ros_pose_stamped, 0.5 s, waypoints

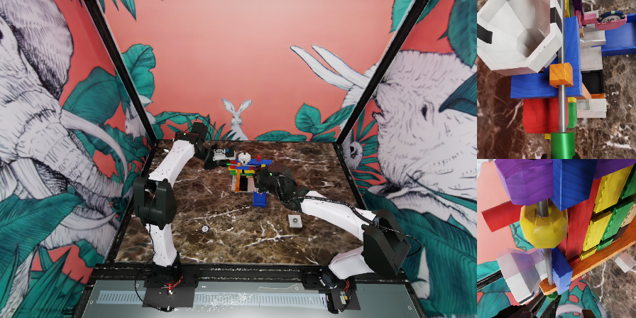R 357 -21 211, 78 46 -43, -50 3 -87, 32. L 411 114 196, 19 -63 -76, -96 6 -29, 15. Camera -129 56 874, 64 -1 -77, 1 -100 1
right_pose: {position: {x: 0.3570, y: -0.0206, z: 0.2112}, orientation: {x: -0.667, y: 0.519, z: -0.195, w: 0.498}}
right_gripper: {position: 0.0321}
left_pose: {position: {x: 0.4106, y: 0.1139, z: 0.1955}, orientation: {x: 0.608, y: -0.713, z: 0.321, w: 0.139}}
left_gripper: {position: 0.0146}

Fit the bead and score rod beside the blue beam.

right_pose: {position: {x: 0.3571, y: -0.0207, z: 0.2113}, orientation: {x: -0.667, y: 0.519, z: -0.195, w: 0.498}}
right_gripper: {position: 0.0311}
left_pose: {position: {x: 0.4104, y: 0.1088, z: 0.1952}, orientation: {x: 0.609, y: -0.711, z: 0.322, w: 0.141}}
left_gripper: {position: 0.0000}
